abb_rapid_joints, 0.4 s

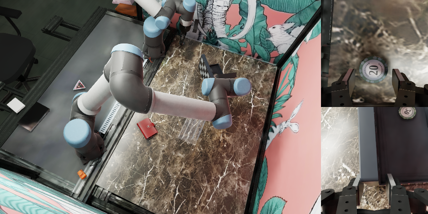R joints -211 -53 76 -108 -63 -99, 490 176 114, -30 35 -89, 80 59 -4, 28. L joints -116 -126 162 -122 -90 -9, 139 517 28, -6 -2 -100, 23 -97 0, 46. Camera 488 -523 1135, -20 42 -89, 90 44 0
T_ROB_R: MoveAbsJ [-210.7,-52.7,76.4,-107.6,-62.8,-98.8], vmax, fine, tool0;
T_ROB_R: g_MoveTo 28.0;
T_ROB_L: MoveAbsJ [-116.2,-126.5,162.0,-122.1,-90.4,-8.6], vmax, fine, tool0;
T_ROB_L: g_MoveTo 46.4;

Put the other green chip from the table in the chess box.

T_ROB_R: g_MoveTo 28.3;
T_ROB_L: MoveAbsJ [-116.2,-124.8,162.8,-124.4,-90.4,-8.6], vmax, fine, tool0;
T_ROB_L: g_MoveTo 46.6;
